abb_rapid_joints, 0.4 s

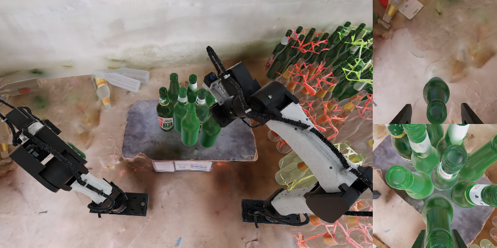R joints 41 85 94 -70 -1 0, 259 -51 264, 36 34 -87, 67 -74 -1, 28. L joints 55 95 55 -16 0 0, 233 609 58, 32 44 -84, 81 -58 0, 56. Camera -99 26 871, 45 2 -89, 6 -100 0
T_ROB_R: MoveAbsJ [41.3,84.6,93.9,-69.7,-0.9,-0.4], vmax, fine, tool0;
T_ROB_R: g_MoveTo 28.3;
T_ROB_L: MoveAbsJ [55.1,95.5,54.7,-16.1,0.4,0.1], vmax, fine, tool0;
T_ROB_L: g_MoveTo 55.9;

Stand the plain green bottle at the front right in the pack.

T_ROB_R: MoveAbsJ [41.0,88.1,96.0,-69.8,-0.7,-0.4], vmax, fine, tool0;
T_ROB_R: g_MoveTo 0.0;
T_ROB_L: MoveAbsJ [55.1,99.1,54.4,-16.0,0.5,0.2], vmax, fine, tool0;
T_ROB_L: g_MoveTo 56.5;
